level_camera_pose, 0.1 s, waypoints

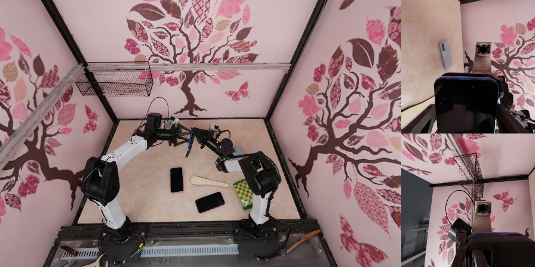R -26 631 544, -78 -28 56, -31 95 4, 6. L -65 656 522, 93 33 17, 34 -94 -4, 70. Camera 893, 0 77 64, 100 0 0
R494658386422472556469595504006 L484664380593533517534406496070

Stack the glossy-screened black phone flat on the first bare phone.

R494658386422473557469595503000 L484664380593532517533406497082
